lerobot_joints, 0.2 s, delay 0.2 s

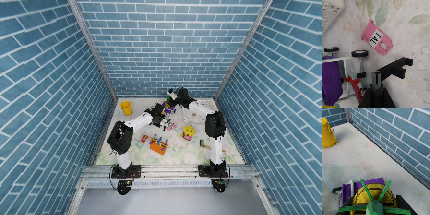R joints 23 123 103 -12 -23 -17, 538 -8 179, 56 66 -50, 77 -64 3, 60. L joints -33 101 75 -35 8 85, 348 51 107, 32 -36 -88, -79 41 -46, 16. Camera -138 74 864, 65 -1 -76, -1 -100 1
{"right_j1.pos": 22.5, "right_j2.pos": 123.4, "right_j3.pos": 102.8, "right_j4.pos": -12.4, "right_j5.pos": -22.5, "right_j6.pos": -17.1, "right_grip.pos": 65, "left_j1.pos": -33.4, "left_j2.pos": 101.4, "left_j3.pos": 74.6, "left_j4.pos": -35.3, "left_j5.pos": 7.7, "left_j6.pos": 84.9, "left_grip.pos": 18}

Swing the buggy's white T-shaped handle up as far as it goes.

{"right_j1.pos": 22.6, "right_j2.pos": 124.0, "right_j3.pos": 105.6, "right_j4.pos": -18.8, "right_j5.pos": -21.5, "right_j6.pos": -16.6, "right_grip.pos": 52, "left_j1.pos": -33.4, "left_j2.pos": 101.7, "left_j3.pos": 75.1, "left_j4.pos": -36.3, "left_j5.pos": 8.1, "left_j6.pos": 85.4, "left_grip.pos": 6}
